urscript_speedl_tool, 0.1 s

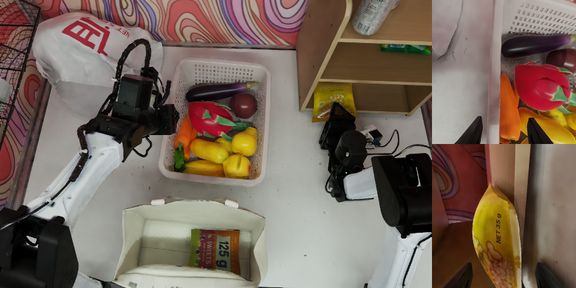R 332 867 460, 6 26 96, -3 97 -25, 59. L -115 763 398, 29 79 54, 96 -27 -11, 44. Camera 905, 1 92 39, 100 -1 0

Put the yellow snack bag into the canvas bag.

speedl(in_tool([0.006, 0.005, -0.004, -0.03, -0.01, -0.04]), a=5) # right
rq_move(99) # right
speedl(in_tool([0.000, 0.000, 0.000, 0.00, 0.00, 0.00]), a=5) # left
rq_move(127) # left
